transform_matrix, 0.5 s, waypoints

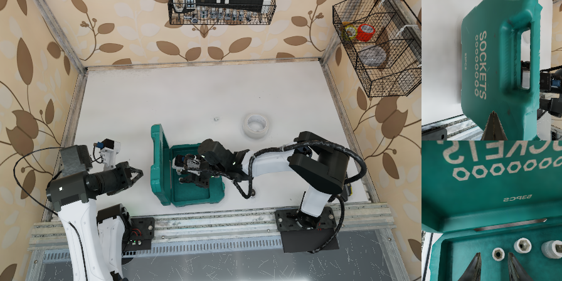R 156 102 70, 5 79 -61, 100 -8 -3, 28. L 123 223 200, 45 -58 -68, 3 -75 66, 0. Camera -175 31 917, 49 -3 -87, -6 -100 0
right matrix: 0.072 0.996 0.048 0.156 0.605 -0.082 0.792 0.102 0.793 -0.028 -0.608 0.070; gripper: 0.028
left matrix: 0.894 0.032 0.448 0.123 0.318 -0.749 -0.582 0.223 0.317 0.662 -0.679 0.200; gripper: 0.000

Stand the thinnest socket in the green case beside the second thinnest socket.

right matrix: 0.415 0.902 0.117 0.194 0.573 -0.359 0.737 0.079 0.707 -0.239 -0.666 0.090
left matrix: 0.894 0.034 0.447 0.123 0.319 -0.749 -0.581 0.223 0.315 0.662 -0.680 0.200
